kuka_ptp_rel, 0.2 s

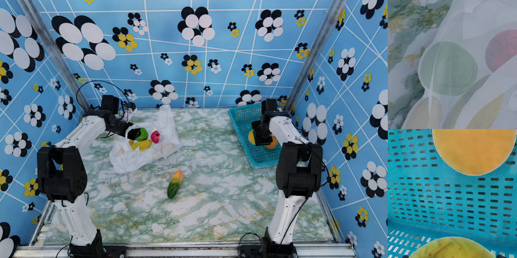R joints -4 114 91 -45 -2 79, 469 -335 103, 38 0 -93, -92 -11 -37, 62. L joints -3 112 93 -42 10 18, 482 250 136, 45 -19 -87, -40 -92 -1, 89. Camera -117 -46 879, 63 1 -77, 0 -100 -1

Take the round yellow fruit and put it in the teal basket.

R: PTP_REL {A1 -0.06, A2 2.62, A3 -3.58, A4 6.26, A5 -0.22, A6 -0.44}
R: GRIP(21.4)
L: GRIP(89.9)
